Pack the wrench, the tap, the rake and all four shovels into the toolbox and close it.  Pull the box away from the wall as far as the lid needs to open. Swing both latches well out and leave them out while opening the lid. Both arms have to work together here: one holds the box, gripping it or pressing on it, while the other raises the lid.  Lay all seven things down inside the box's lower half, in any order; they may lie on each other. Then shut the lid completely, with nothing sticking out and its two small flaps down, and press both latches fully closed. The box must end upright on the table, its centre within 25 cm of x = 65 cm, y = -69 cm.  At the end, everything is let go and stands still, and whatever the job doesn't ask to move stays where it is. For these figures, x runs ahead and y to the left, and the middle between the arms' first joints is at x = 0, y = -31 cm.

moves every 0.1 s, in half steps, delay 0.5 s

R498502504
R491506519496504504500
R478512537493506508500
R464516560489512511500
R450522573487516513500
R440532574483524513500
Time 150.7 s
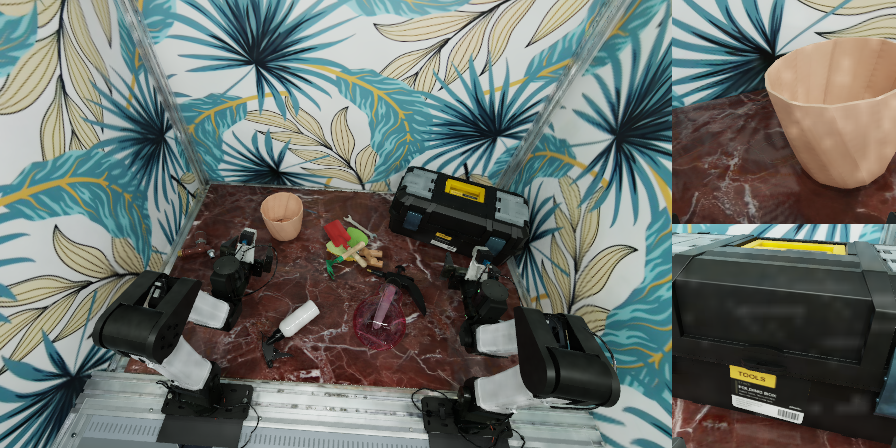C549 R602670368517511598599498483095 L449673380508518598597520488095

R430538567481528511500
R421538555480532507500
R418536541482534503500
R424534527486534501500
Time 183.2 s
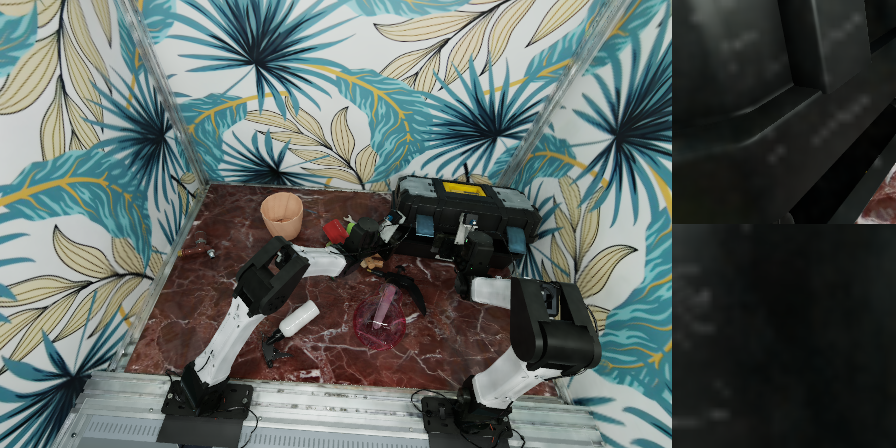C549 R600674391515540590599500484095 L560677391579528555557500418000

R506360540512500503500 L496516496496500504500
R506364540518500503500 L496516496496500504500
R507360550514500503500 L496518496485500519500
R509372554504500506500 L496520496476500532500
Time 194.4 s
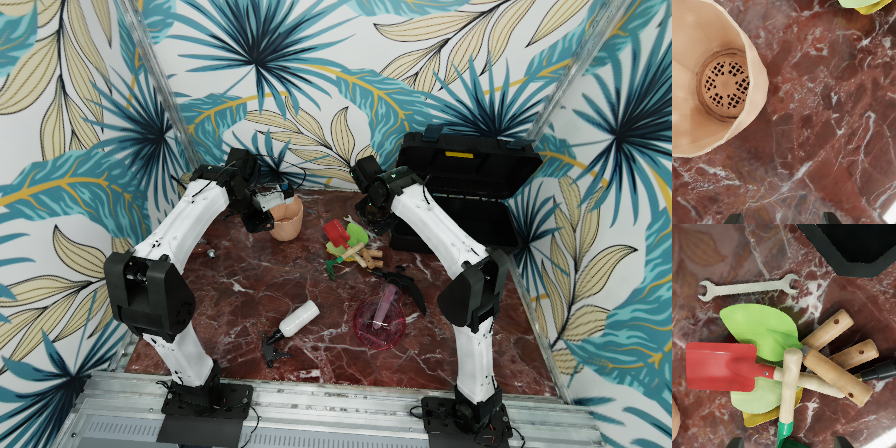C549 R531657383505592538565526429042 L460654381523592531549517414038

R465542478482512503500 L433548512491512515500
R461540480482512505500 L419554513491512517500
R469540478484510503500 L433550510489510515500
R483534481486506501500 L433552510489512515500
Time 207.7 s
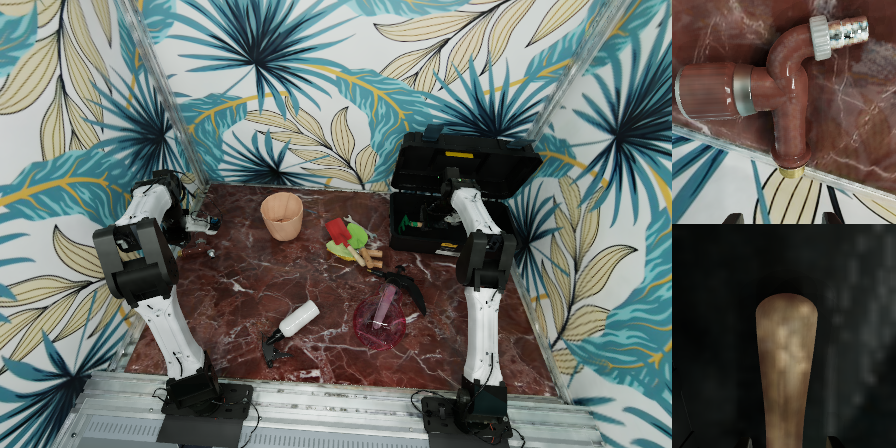C549 R586695416483595526499527404035 L393682385480597511523516404038

R503386484510490497500
R503364488524482493500
R493382476525470488500
R487374479531460484500
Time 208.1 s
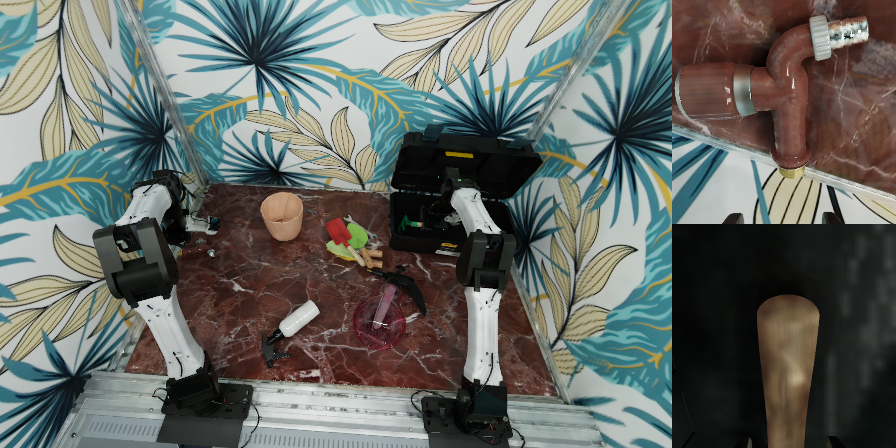C549 R586696416483595525499525403035 L393682385480597511523516404038

R473390488531452482500
R463414486527448478500
R446448477517444477500
R438466470508442475500
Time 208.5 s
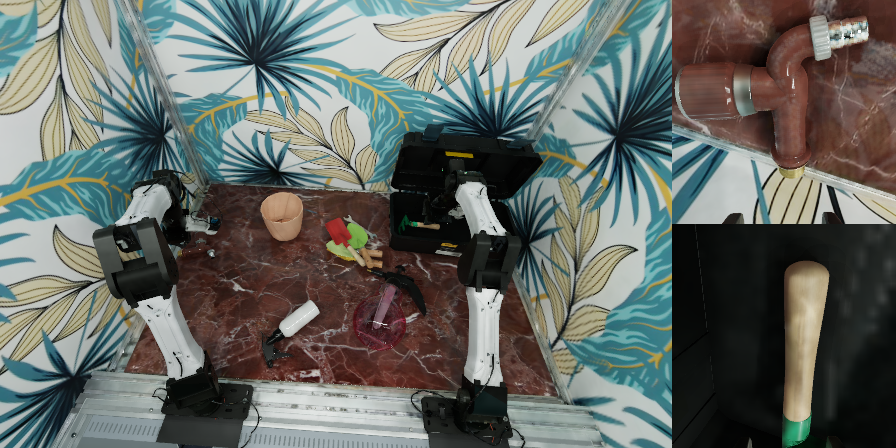C549 R586684413483595528504529404035 L393682385480597511523516404038

R440466470508442475500
R448462465508442473500
R453460459506444474500
R455456459506444474500
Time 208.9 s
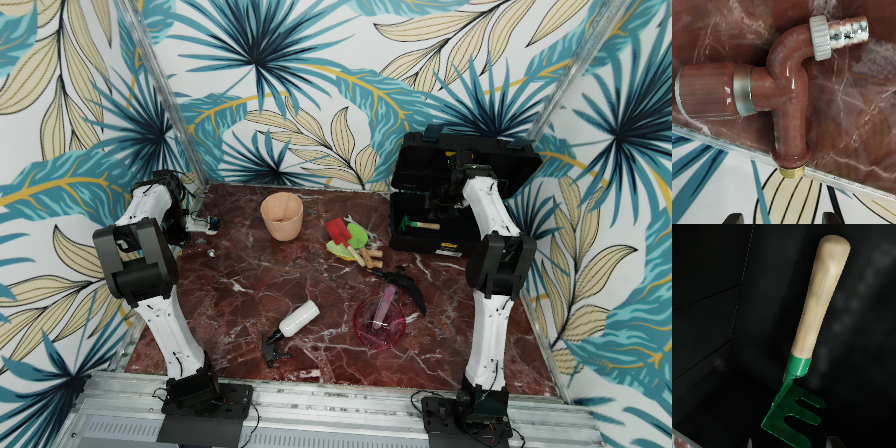C549 R582674410482593533527537411035 L393682385480597511523516404038

R453456459506444474500
R453460457506444474500
R453462455506442474500
R455462455506442474500
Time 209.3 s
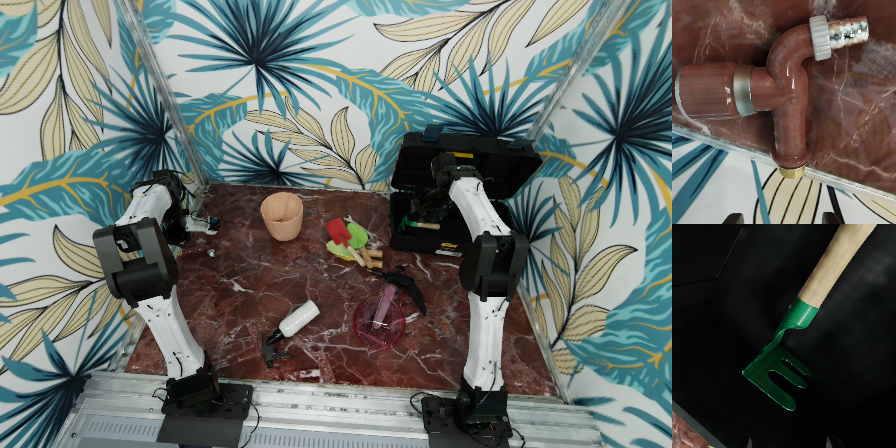C549 R572675407482594528554533422035 L393682385480597511523516404038

R455460457506444476495
R457460457508444475495
R457460457508444475500
R457460457509442477500
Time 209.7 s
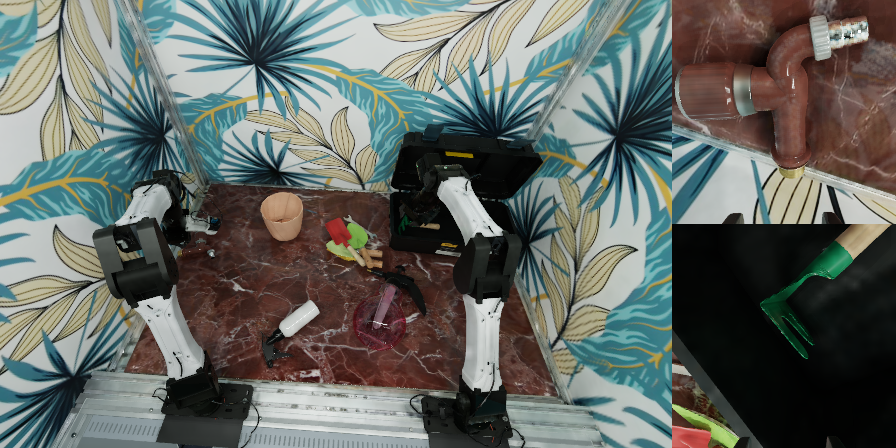C549 R563674401484596524575527440035 L393682385480597511523516404038

R457458461511442479500
R459458460511442479500
R459458460511442479500
R459458460511442479500
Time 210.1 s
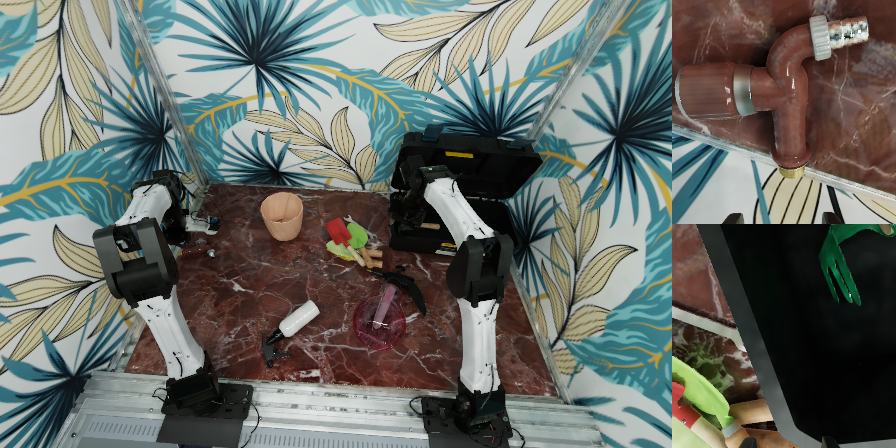C549 R555674396488597520591519463031 L393682385480597511523516404038

R459458460511442481500
R459460460511442481500
R459458460511442481500
R459458460511444481500
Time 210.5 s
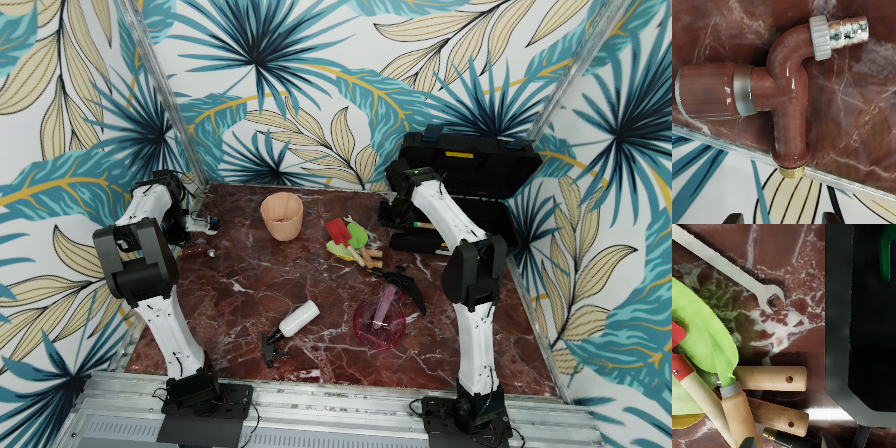C549 R546673391490598519599512491031 L393682385480597511523516404038

R476460469509458485500
R480460473509462487500
R485458477509466489500
R483458477509466489500
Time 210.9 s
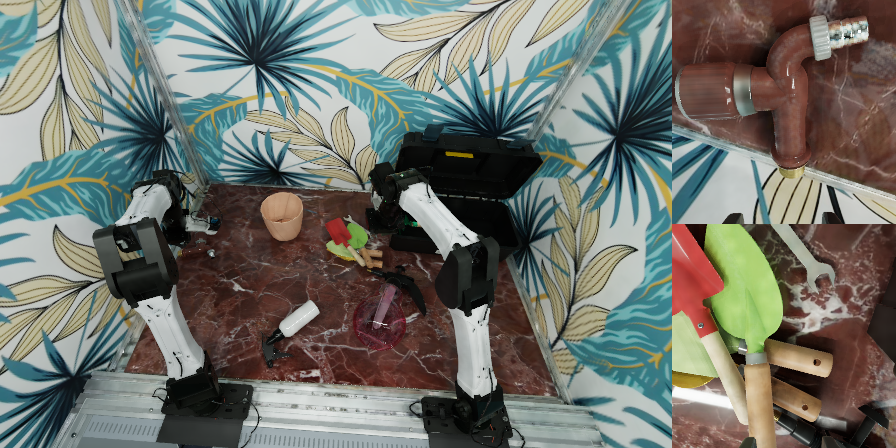C549 R538672386492598519598504519031 L393682385480597511523516404038

R485456479509472491500
R485456481510476493500
R489456487510478495500
R489454487510480495500
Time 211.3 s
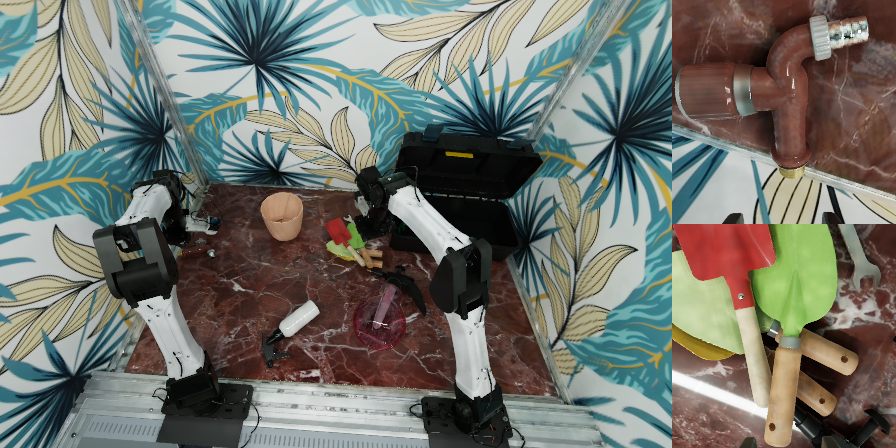C549 R533672383495598518593498538031 L393682385480597511523516404038

R487454487510478495500
R485454487510478495500
R485456487510480495500
R491460489508484498500
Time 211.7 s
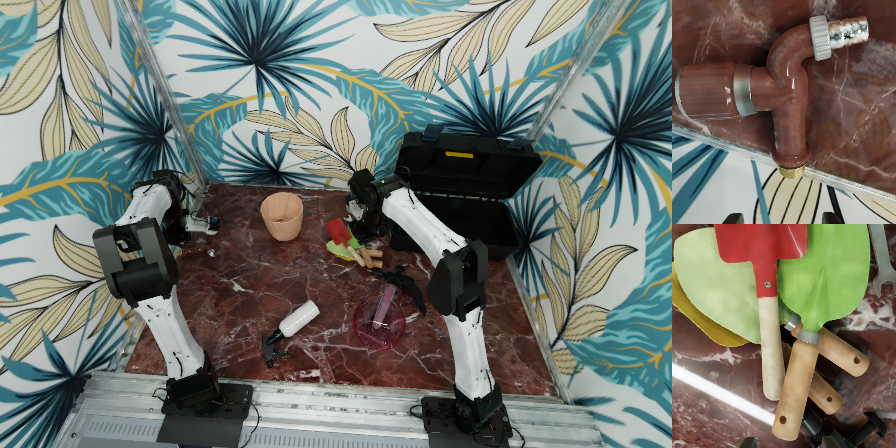C549 R530672380496598517587495549031 L393682385480597511523516404038

R498464492508490498500
R502464496508494500500
R502464496508496500500
R502464496508496500500
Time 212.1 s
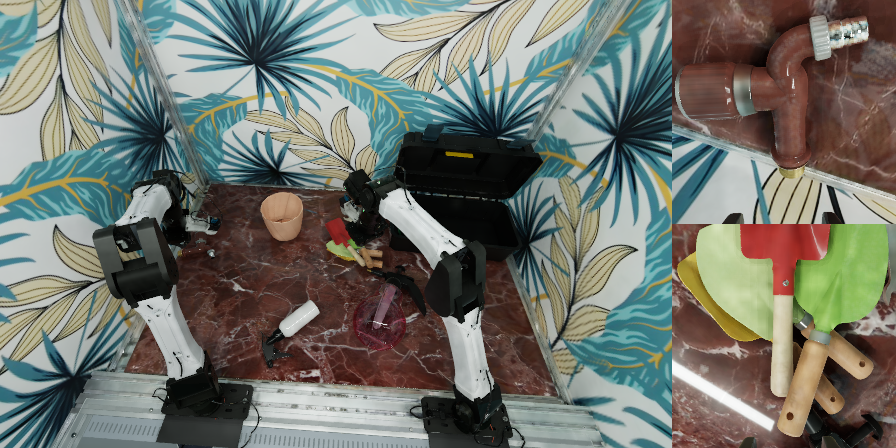C549 R528671379496598518582492556031 L393682385480597511523516404038

R500464496506496500500
R500466496506496502500
R500468496506498502500
R500480496
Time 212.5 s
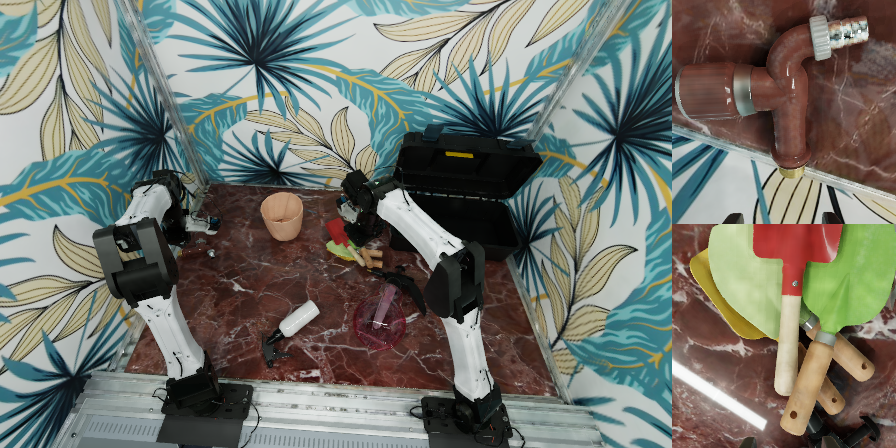C549 R527671378497598518581492558031 L393682385480597511523516404038

R500494498
R500506500
R500510502
R500510502
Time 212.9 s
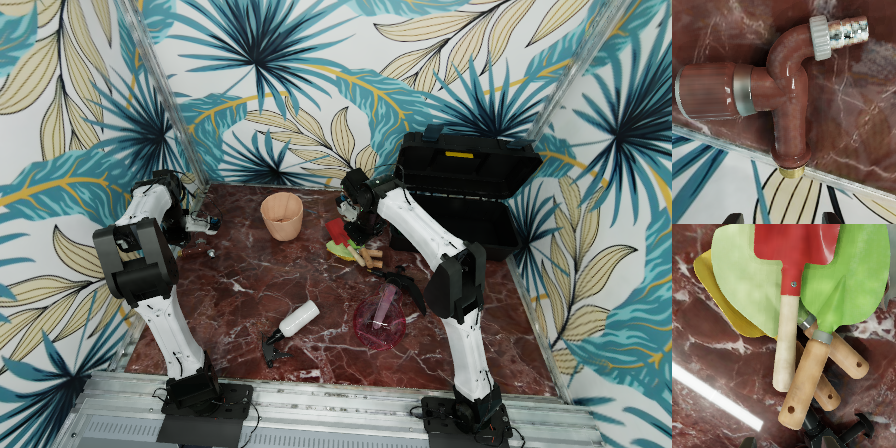C549 R527667378496598521580490560031 L393682385480597511523516404038

R500510502
R500510502
R500508502
R500508502
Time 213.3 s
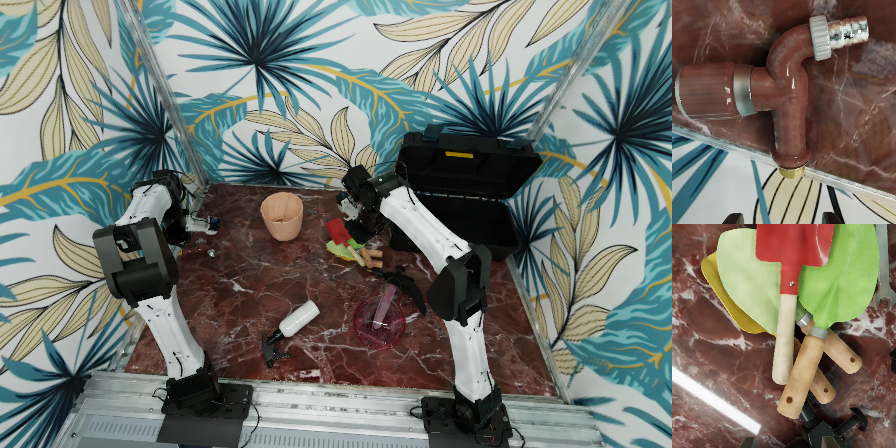C549 R527665377496597522580490560031 L393682385480597511523516404038

R500508502
R500508502
R497534508502502498500
R493560514504504494500
R489584521505508492500
R484586529511510491500
R482570529512508495500
R484568529512508495500
R486562529512508495500
R489546523510508495500
R491532515506506498500
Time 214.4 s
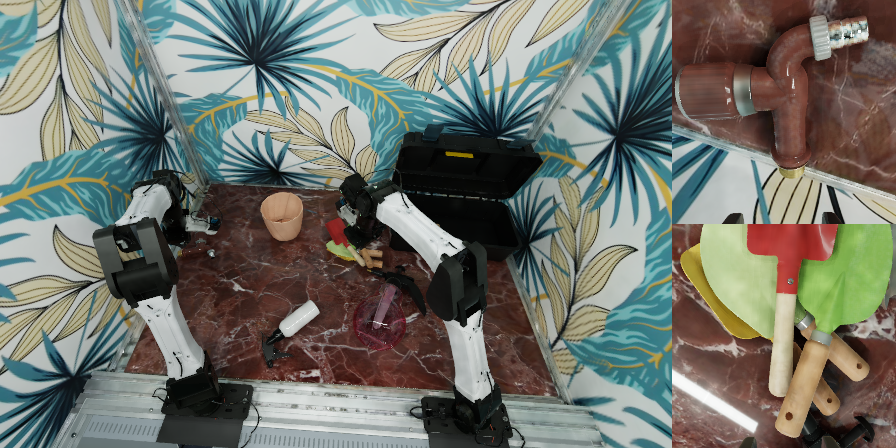C549 R527675379501597522580486558031 L393682385480597511523516404038

R495542514
R499562518
R501572520
R503572520
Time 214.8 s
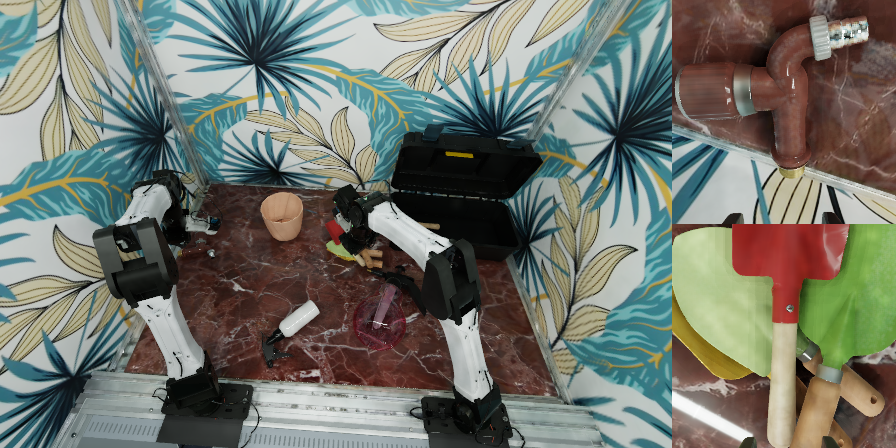C549 R526684382504596526581481555031 L393682385480597511523516404038

R505562520
R505552520
R507536518
R507528514
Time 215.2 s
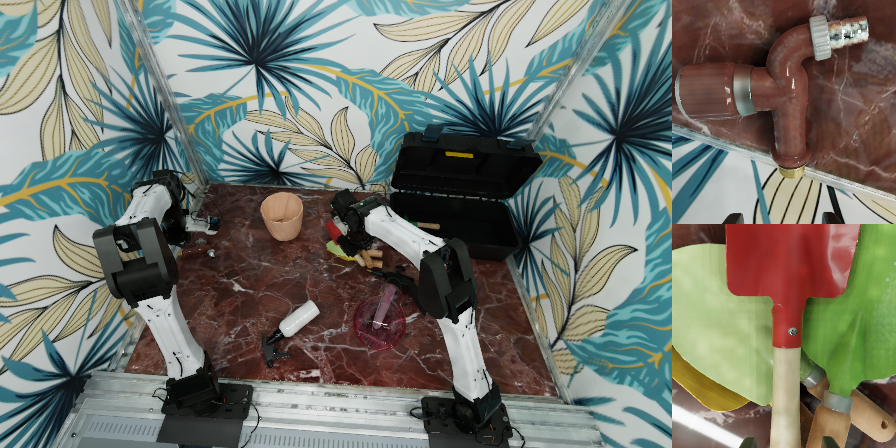C549 R525690383505596528581480555031 L393682385480597511523516404038

R508526505
R510526501
R510526501498500496469
R510524501498500496469
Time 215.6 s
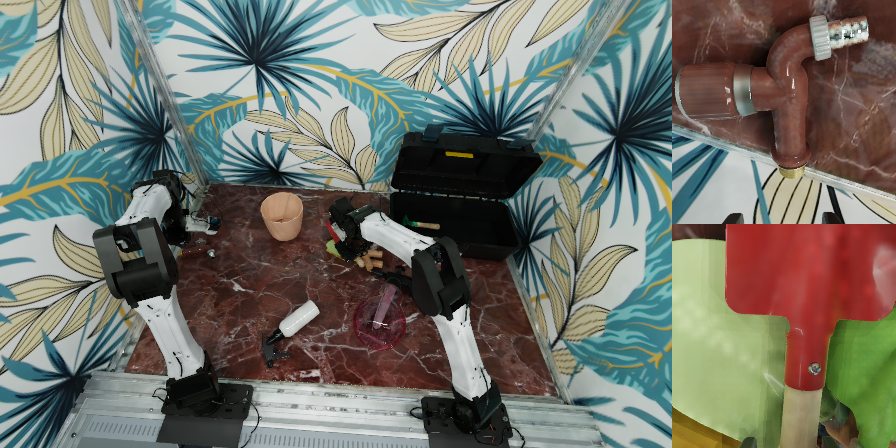C549 R524696385504596529582480554031 L393682385480597511523516404038

R510522499496500496484
R512522495496500496485
R510520495496500496485
R510520493494500496485
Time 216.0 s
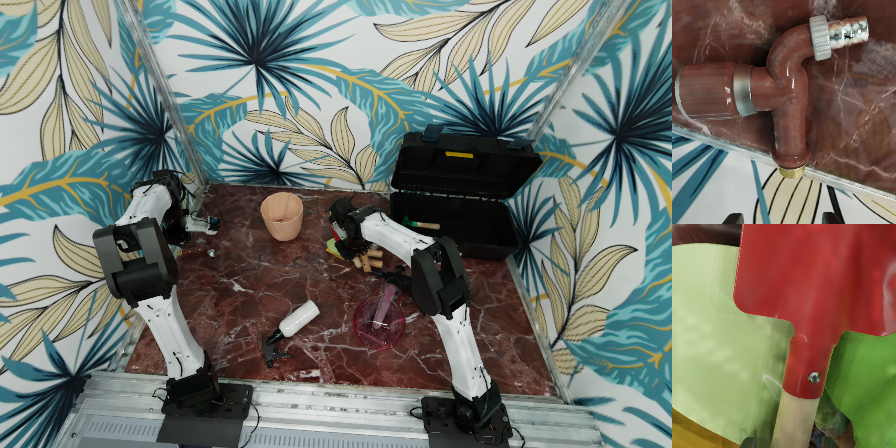C549 R524697386504595530582480554017 L393682385480597511523516404038

R510490495496500496490
R510458495
R508416496496494496490
R506376498498486496490
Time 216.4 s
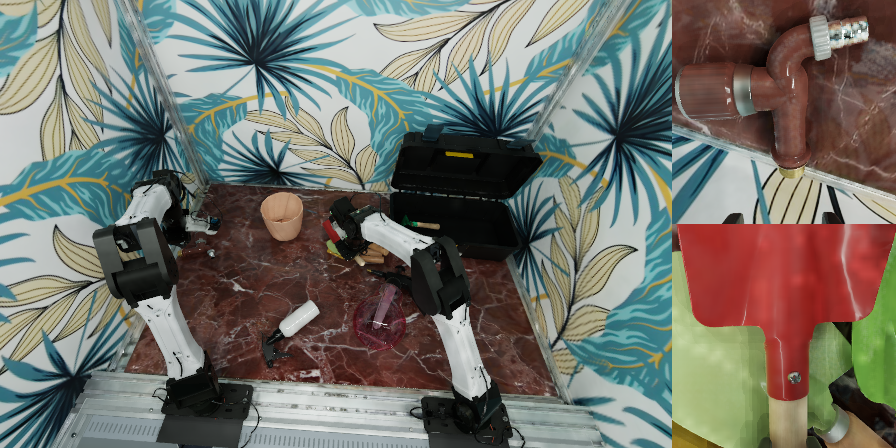C549 R524697387504595530582480554016 L393682385480597511523516404038

R522350507502478500490
R541344509502472502490
R542388497498478502490
R525416490498486502490
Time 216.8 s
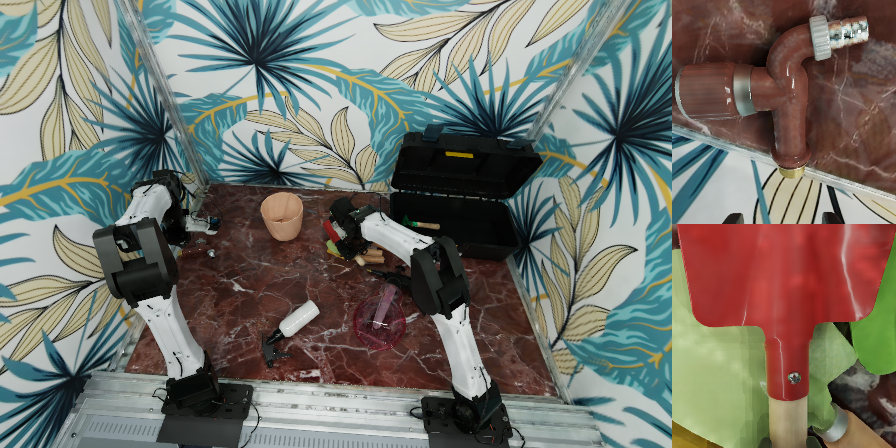C549 R525696386506596527581480555016 L393682385480597511523516404038

R503438484502490504490
R483440485504492508490
R477440489509494509490
R477440491509494511490
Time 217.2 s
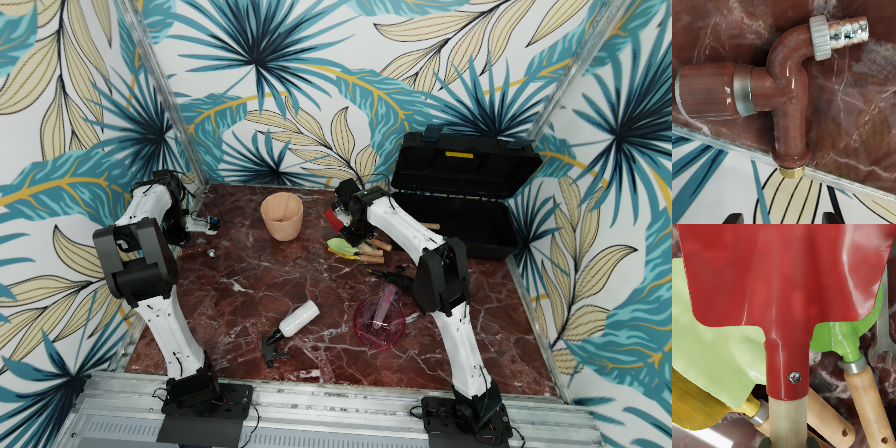C549 R530680391505596528576478562016 L393682385480597511523516404038

R480442495511496509490
R486446499511498509490
R494460504508500505490
R500482504
